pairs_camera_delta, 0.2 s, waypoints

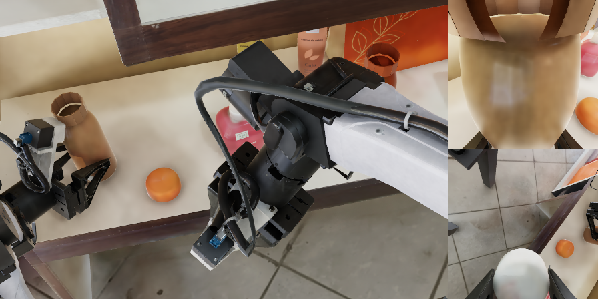R 13 89 686, -39 58 72, -76 -65 11, 51. L -206 11 881, 60 -53 61, 80 42 -42, 58. Camera 759, -7 -56 -82

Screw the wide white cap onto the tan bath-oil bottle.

R: position x=+0 y=+0 z=+0 grip=-40 | L: position x=-6 y=-6 z=+7 rotation rx=+0.7 ry=-1.5 rz=-0.3 grip=-40
